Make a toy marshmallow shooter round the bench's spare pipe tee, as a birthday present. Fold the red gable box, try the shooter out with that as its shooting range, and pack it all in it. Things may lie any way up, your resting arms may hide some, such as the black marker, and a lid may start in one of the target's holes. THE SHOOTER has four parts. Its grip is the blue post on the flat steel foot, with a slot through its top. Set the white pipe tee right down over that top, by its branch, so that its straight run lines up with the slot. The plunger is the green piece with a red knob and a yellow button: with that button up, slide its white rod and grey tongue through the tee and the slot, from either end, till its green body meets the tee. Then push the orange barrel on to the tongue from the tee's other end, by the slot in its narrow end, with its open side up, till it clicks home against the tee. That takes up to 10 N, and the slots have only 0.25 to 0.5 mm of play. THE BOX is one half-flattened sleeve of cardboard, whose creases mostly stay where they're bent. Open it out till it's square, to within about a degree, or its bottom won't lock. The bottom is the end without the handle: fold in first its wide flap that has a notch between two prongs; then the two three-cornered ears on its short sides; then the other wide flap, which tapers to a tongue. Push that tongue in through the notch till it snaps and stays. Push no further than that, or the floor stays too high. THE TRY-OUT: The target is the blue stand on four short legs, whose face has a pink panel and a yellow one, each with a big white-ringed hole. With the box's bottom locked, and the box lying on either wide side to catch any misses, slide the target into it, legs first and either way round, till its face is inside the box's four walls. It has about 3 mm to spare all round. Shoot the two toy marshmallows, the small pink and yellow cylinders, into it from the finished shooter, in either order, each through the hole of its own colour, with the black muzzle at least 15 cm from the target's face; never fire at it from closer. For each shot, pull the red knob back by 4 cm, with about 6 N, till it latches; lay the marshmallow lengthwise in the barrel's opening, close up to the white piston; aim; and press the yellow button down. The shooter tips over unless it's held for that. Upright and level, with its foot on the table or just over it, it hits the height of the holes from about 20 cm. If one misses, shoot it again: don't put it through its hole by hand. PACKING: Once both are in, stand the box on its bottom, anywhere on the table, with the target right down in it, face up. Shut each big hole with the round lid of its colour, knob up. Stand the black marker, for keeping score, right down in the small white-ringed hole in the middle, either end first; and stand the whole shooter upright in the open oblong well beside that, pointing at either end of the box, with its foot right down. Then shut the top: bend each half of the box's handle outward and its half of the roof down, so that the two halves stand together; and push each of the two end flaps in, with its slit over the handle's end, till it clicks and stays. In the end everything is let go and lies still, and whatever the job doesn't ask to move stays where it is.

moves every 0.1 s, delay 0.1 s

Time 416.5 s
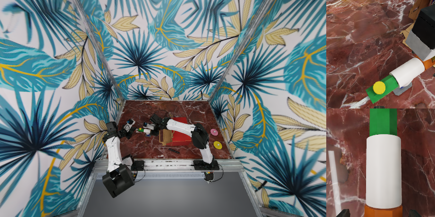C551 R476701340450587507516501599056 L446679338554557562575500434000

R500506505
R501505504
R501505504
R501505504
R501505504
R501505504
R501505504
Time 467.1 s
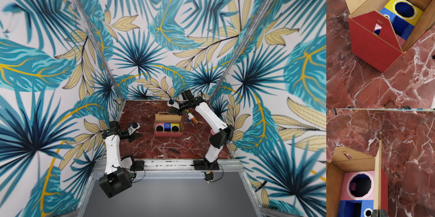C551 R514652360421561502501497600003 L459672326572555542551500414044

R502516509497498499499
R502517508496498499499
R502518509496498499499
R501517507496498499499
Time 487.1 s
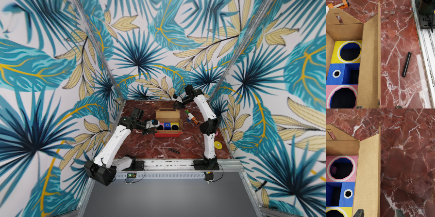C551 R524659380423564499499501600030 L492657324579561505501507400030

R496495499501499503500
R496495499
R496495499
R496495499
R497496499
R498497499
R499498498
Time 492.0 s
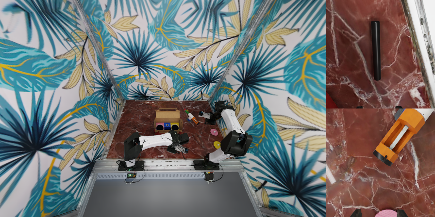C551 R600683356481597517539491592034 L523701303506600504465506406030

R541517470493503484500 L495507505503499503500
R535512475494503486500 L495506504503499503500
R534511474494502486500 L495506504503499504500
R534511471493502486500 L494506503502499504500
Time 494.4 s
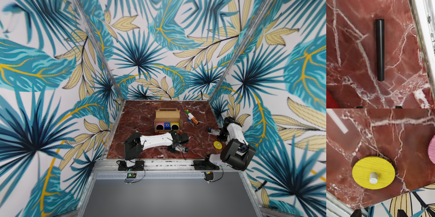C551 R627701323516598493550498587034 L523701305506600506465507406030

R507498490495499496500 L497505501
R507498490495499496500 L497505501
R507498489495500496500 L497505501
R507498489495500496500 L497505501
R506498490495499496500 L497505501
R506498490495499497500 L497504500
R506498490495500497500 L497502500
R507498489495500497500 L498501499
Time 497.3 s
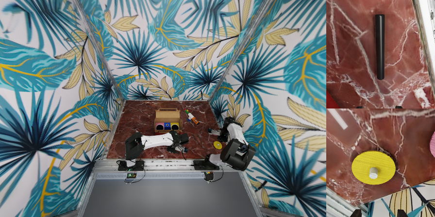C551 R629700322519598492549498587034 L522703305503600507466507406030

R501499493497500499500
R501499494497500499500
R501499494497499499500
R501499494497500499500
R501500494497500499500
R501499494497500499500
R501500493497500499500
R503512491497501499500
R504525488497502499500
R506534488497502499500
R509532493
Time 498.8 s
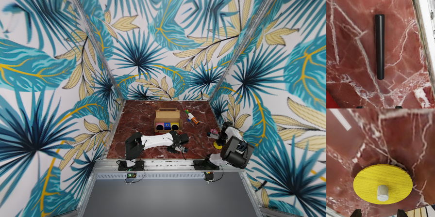C551 R630713318518598489552500585034 L522703305503600507466507406030

R506514498
R505512499
R505511498
R504512497
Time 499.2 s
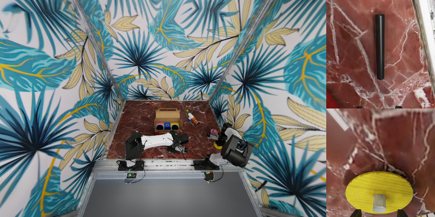C551 R631717318518598490552499585034 L522703305503600507466507406030

R504512496
R503511496
R503508496
R502505497
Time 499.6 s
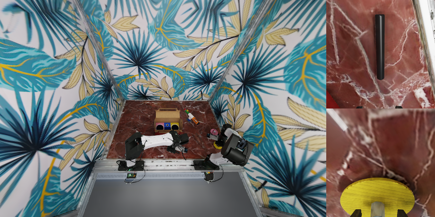C551 R632719318519598490552499585034 L522703305503600507466507406030

R501504496
R501503496
R501503495497499500500
R500503495497499500500
R500503495497499500500
R500504495497500500500
R501504495
R501503495
R501503495497500500500
R500503495497500500500
R500503495497500500500
R500503495497500500500
R500503495497500500500
R501503495497500500500
R501503495497500500500
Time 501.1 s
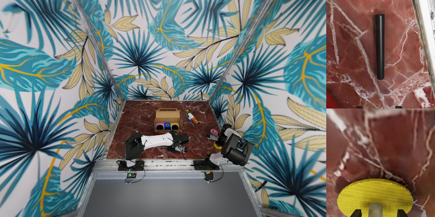C551 R633720318519598491552498585034 L522703305503600507466507406030

R500503496
R500502497
R500502497
R501501497
R501501497
R500501497
R500501497
R500501497
R501501498
R501501498
R500501498
R500501498
R500501498
R500501498
hold
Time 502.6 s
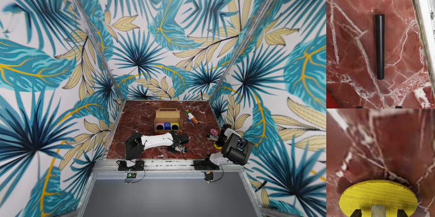C551 R632720317519598489552499585034 L522703305503600507466507406030

R500501499499499500495
R500500499499500500495
R500500499499500500490
R500500499500500500490
R500500499500500500490
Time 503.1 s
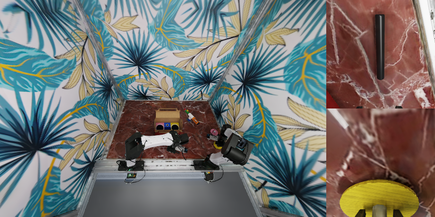C551 R633720317519597488552500585025 L522703305503600507466507406030

R500500500500500500490
R500500500500500500491
R501499501500500500493
R501499501500500500494
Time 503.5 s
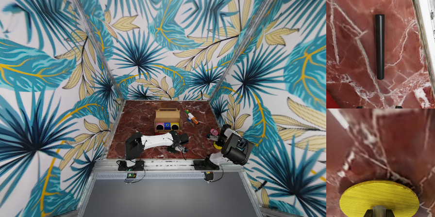C551 R632721317519597488552500585013 L522703305503600507466507406030

R501499501500500500495
R500499501500500500495
R500499501500500500505
R501499500
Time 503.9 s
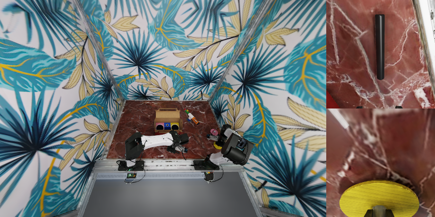C551 R632721317519597488552500585013 L522703305503600507466507406030

R501499500
hold
R501486501
R501474502
R499457517504498501500
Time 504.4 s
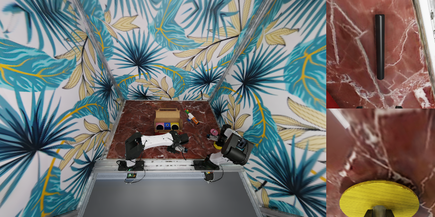C551 R632720317518597487552501585013 L522703305503600507466507406030

R497445534509496500500
R489443547513495502500
R478448553515494505500
R468454554515495508500
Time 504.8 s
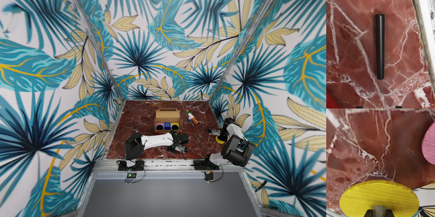C551 R633705327521598496547493588013 L522703305503600507466507406030

R463458554515495510500
R463465548514496511500
R465472540512497511500
R467474534511497510500
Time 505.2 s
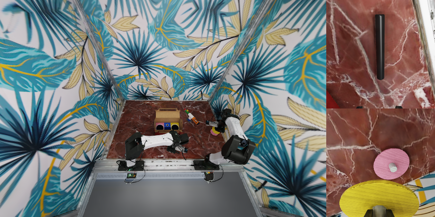C551 R624692344516598512540483590013 L522703305503600507466507406030

R474479527509498508500
R473478527509498509500
R471477529509498509500
R466473533511497510500
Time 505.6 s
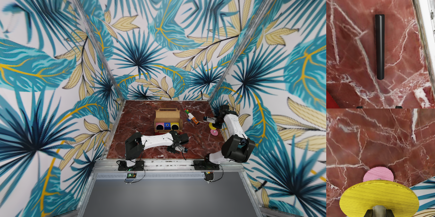C551 R617687351509598518537480591013 L522703305503600507466507406030

R471477528510497509500
R470476526510497509500
R467475526509497510500
R461472529510496511500
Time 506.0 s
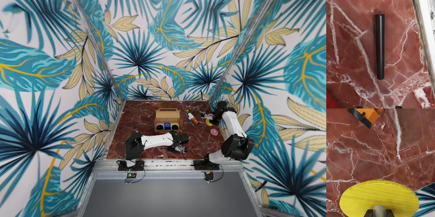C551 R609682358503597525533476591013 L522703305503600507466507406030

R467475525509497510500
R466476522509497511500
R463475521508496511500
R457471524509495512500
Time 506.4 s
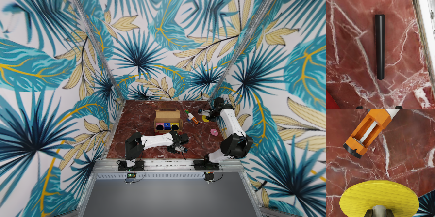C551 R600676364496595531530472591013 L522703305503600507466507406030

R464474520508496511500
R463474517508496512500
R461474515507496512500
R453471518508494513500
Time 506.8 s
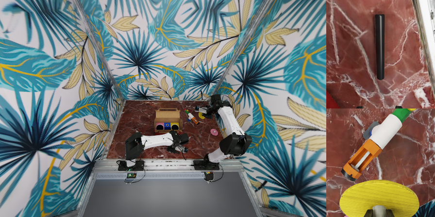C551 R591671369488593535527469591013 L522703305503600507466507406030

R461474516507495512500
R460474512506495513500
R459474510506495513500
R451470510506493514500
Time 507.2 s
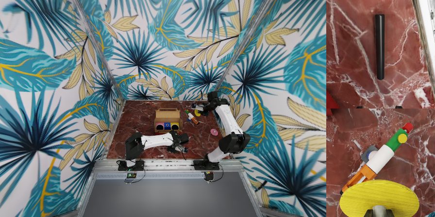C551 R581666372479590538524467592013 L522703305503600507466507406030

R458473508505494513500
R458474506504494514500
R457475502503494514500
R450472501503493515500
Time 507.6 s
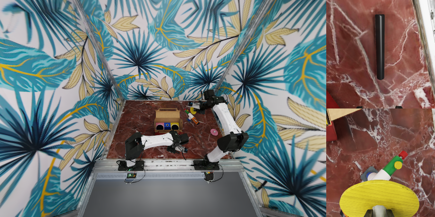C551 R570660374469587538520467592013 L522703305503600507466507406030

R457474501503494514500
R457475498502494514500
R456476495501493514500
R449475492500491515500
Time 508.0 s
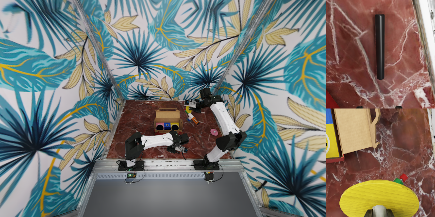C551 R558656373460584536516468593013 L522703305503600507466507406030

R457477494501493514500
R458480490499493514500
R457482486497493514500
R450481483496491514500
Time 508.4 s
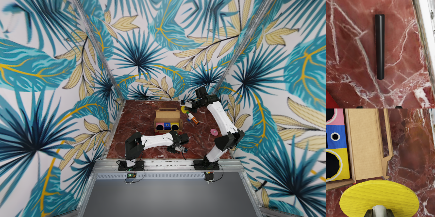C551 R547653370451581531511471595013 L522703305503600507466507406030

R458482486497492513500
R462489482494493512500
R465497477490494510500
R464501472488493510500
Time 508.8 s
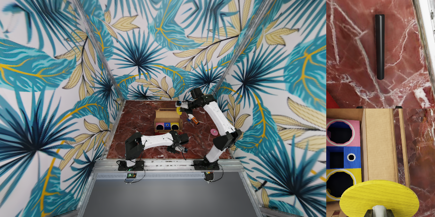C551 R537652365443579523506476597013 L522703305503600507466507406030

R469502477489494508500
R480508480489496506500
R488511484490498505500
R491513484490498504500
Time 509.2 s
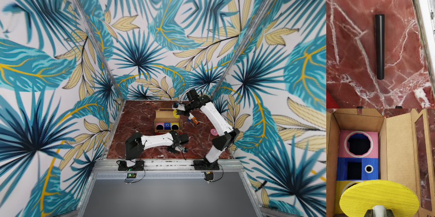C551 R530655359441580512501486599013 L522703305503600507466507406030

R491508485492498504500
R489501487494498505500
R489499487495498505500
R490499488495499505500
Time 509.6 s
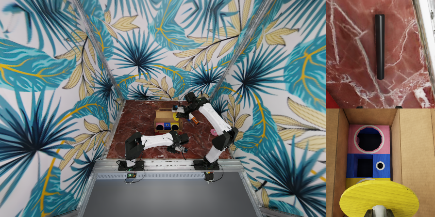C551 R531661356443582505500494600013 L522703305503600507466507406030

R491499488495499505500
R491498489496499505500
R491497489496499505500
R490494490497499506500
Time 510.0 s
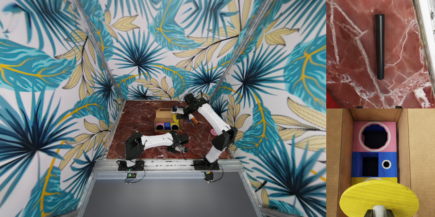C551 R531664354444583502500498600013 L522703305503600507466507406030

R490491492498499506500
R491489493499499506500
R491489494499499506500
R491489494499499506500
R491488494499499506500
R490488494500499506500
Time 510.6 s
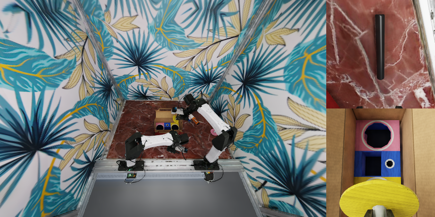C551 R531665353444583500500500600013 L522703305503600507466507406030

R490488495500499506500
R490488495500499507500
R491488496500499507500
R491488496500499506500
R491488496500499506500
R491488496500500506500
R491488496500499506500
R491488496500499506500
R491488496500499506500
R491488496500499506500
R491488496500499506500
R492489497500500506500
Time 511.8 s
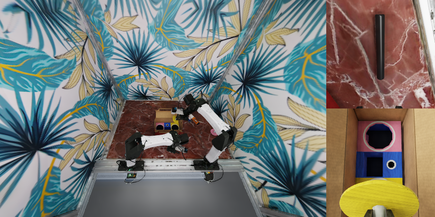C551 R530665352444583499499501600013 L522703305503600507466507406030

R494490498501500505500
R496491500502500504500
R497492501502500503500
R498492500503500502500
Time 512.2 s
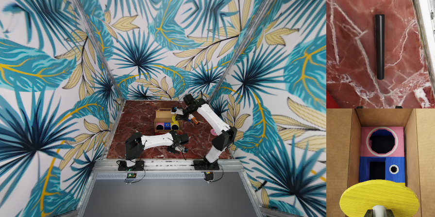C551 R529664351441581498499502600013 L522703305503600507466507406030

R498493501503500502500
R499493501503500502500
R499493501503500502500
R499493501503500502500
R499493501503500502500
R499493501503500502500
R499494500
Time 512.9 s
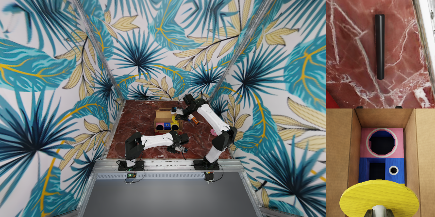C551 R528664352441580498499501600013 L522703305503600507466507406030

R500496500
hold
hold
hold
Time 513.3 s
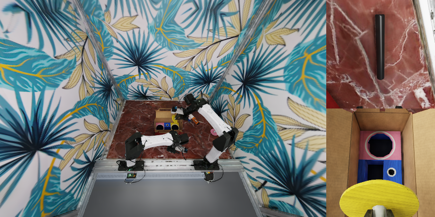C551 R528662352439580500499499600013 L522703305503600507466507406030

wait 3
R501511500499501493500
R501521500499501487500
R502530500499501480500
R505537502499502476500
R509541505498503473500
R511540507500503472500
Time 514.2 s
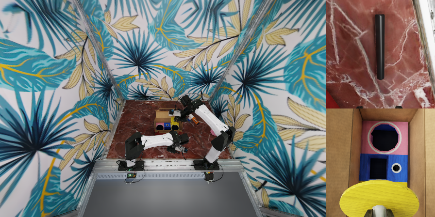C551 R526668350450587498497500600013 L522703305503600507466507406030

R513537508501503472500
R514535508502503472500
R515534508502503472500
R515533507502503472500
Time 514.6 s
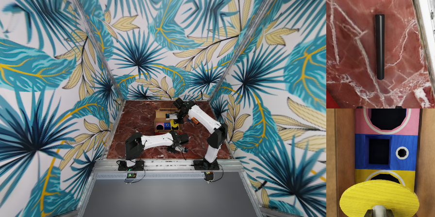C551 R527678350471596498497501600013 L522703305503600507466507406030

R514525507502503478500
R514522506502502479500
R514519506502502481500
R512519506501502481500
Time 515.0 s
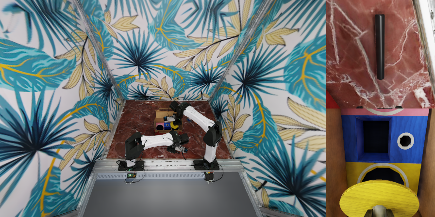C551 R529685350488599500498500600013 L522703305503600507466507406030

R511516505501501484500
R511514505501501486500
R511512504501501486500
R510513503500501486500
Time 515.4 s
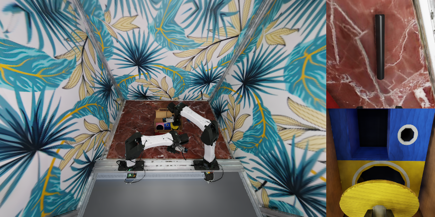C551 R530689351498600500499500600013 L522703305503600507466507406030

R509515503500500486500
R510515502500500486500
R510512502500500487500
R510509502500500489500
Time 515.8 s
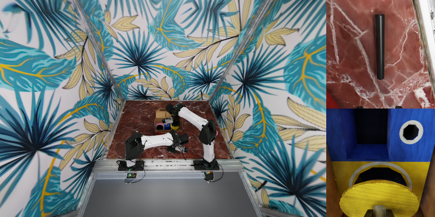C551 R530692351505600500499500600013 L522703305503600507466507406030

R509506503500500490500
R508504503501500492500
R508504503500500492500
R508505502500500493500
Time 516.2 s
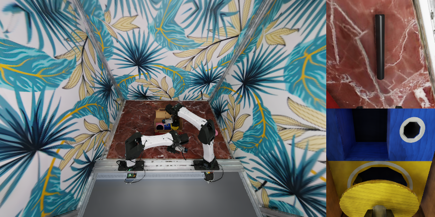C551 R530693351507600500500500600013 L522703305503600507466507406030

R507505502500499493500
R507505502500499493500
R508505502500499493500
R507505502500499493500
R507505502500499493500
R507505502500499493500
R507505502500499493500
R507505502500499493500
R506505501500499494500
R505503501500500495500
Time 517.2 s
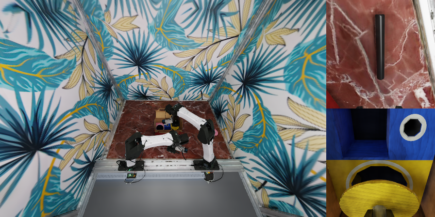C551 R531694352510599500500500600013 L522703305503600507466507406030

R504500500
R502499500
hold
hold
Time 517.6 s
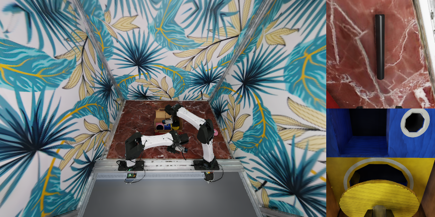C551 R532694352513599501499500600013 L522703305503600507466507406030

hold
hold
R501504499
R501507499500500498500
R501507499
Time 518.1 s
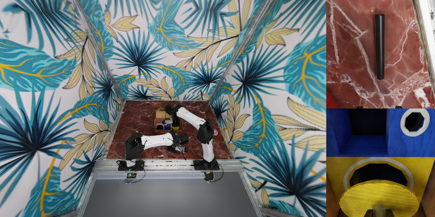C551 R532694352513599501500499600013 L522703305503600507466507406030

R501510499
R501512499
R502512499
R502510499
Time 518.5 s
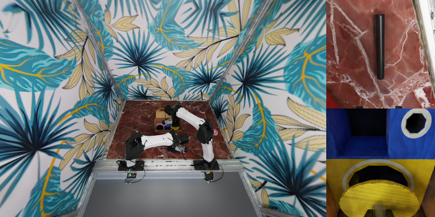C551 R532695352514599501499499600013 L522703305503600507466507406030

R501507499
R501506499
R501506499
R501506499
R501506498
R501506498
R501506499
R502506499
R502506499
R502506499
R502506499
R502506498
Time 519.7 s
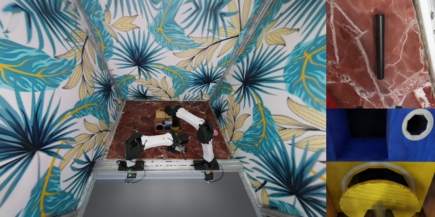C551 R532696352514599501499499600013 L522703305503600507466507406030

R502505499
R501502500
hold
hold
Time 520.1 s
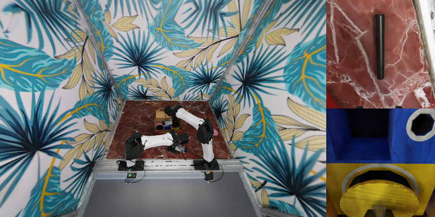C551 R532697351515599501499500600013 L522703305503600507466507406030

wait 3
R501503500
R501505500
R501507500
R500506500
R500504501
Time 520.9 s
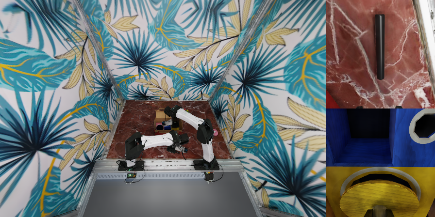C551 R532699351515599500499500600013 L522703305503600507466507406030

hold
hold
hold
hold
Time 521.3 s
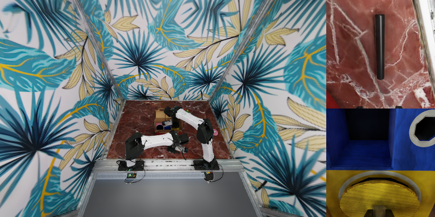C551 R532699351515599501499500600013 L522703305503600507466507406030

R501500500500500500514
R501500500500500500511
R501500500500500500506
hold
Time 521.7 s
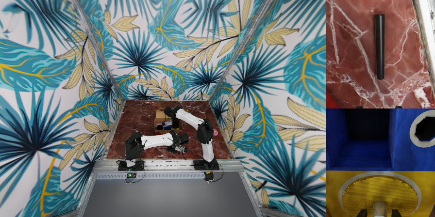C551 R532699351515599501499500600024 L522703305503600507466507406030

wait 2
R500487500
R500475500
R498466500500500508500
R496461500500500515500
R497461497499499520500
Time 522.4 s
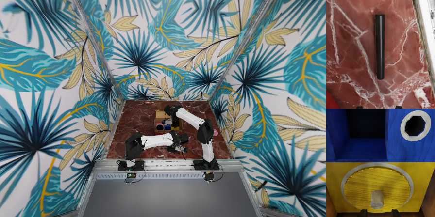C551 R531695352513599501500499600024 L522703305503600507466507406030

R494455496500498525500
R490453495500497529500
R486456494500497530500
R484459493499496530500
